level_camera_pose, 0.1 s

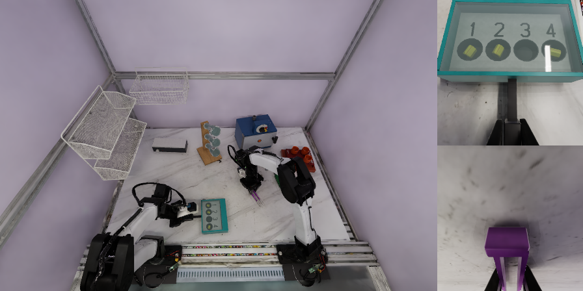R 180 868 401, 15 95 -28, 88 1 48, 20. L -124 853 265, 68 74 5, 8 0 -100, 14. Camera 882, 1 78 63, 100 -1 0
R545717350515595472588501548020 L469713316568574505508500400014

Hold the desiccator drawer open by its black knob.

R545717350515595472588500548020 L469713316568574505508500400008
